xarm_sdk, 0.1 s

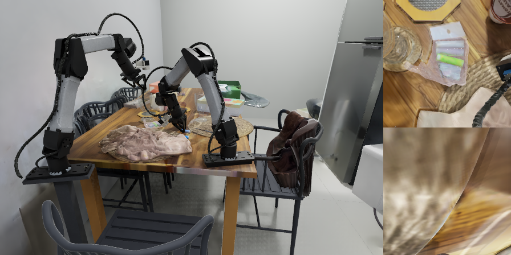R 296 -168 26, 1 -35 -94, 88 -45 17, 16. L 393 44 236, 28 -38 -88, -80 -61 1, 93. Camera -727 -57 451, 92 -14 -37, -15 -99 0
right.set_servo_cartesian([296.0, -167.8, 26.0, 169.6, 17.4, 60.0])
right.set_gripper_position(150)
left.set_servo_cartesian([393.3, 43.7, 235.8, 179.3, -28.2, -52.3])
left.set_gripper_position(850)

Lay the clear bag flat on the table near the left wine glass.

right.set_servo_cartesian([298.6, -161.9, 37.0, 169.2, 15.2, 58.9])
right.set_gripper_position(122)
left.set_servo_cartesian([393.3, 43.8, 235.7, 179.3, -28.2, -52.3])
